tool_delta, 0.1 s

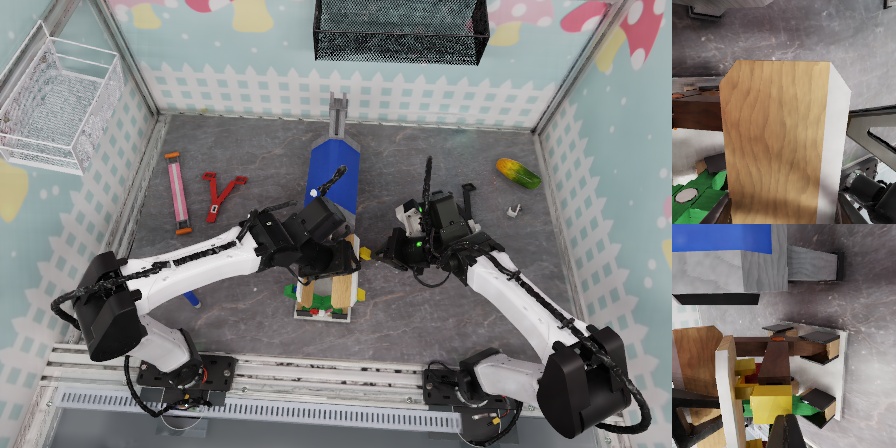R 97 792 374, -69 68 24, 69 72 -8, 0. L 27 787 342, 53 84 12, 85 -53 -6, 55. Camera 944, 1 87 49, 100 -1 0

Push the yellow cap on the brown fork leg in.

R503496499500501499500 L499499501500499500459
